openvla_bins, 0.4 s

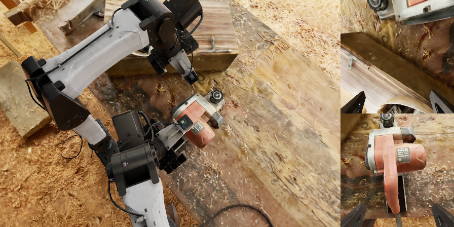R 3 79 548, 42 -9 90, 62 76 -20, 93. L 21 -172 593, 23 7 97, -81 57 15, 94. Camera 748, 2 -30 -95

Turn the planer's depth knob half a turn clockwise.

128 128 128 128 128 128 254 128 128 128 128 128 128 255
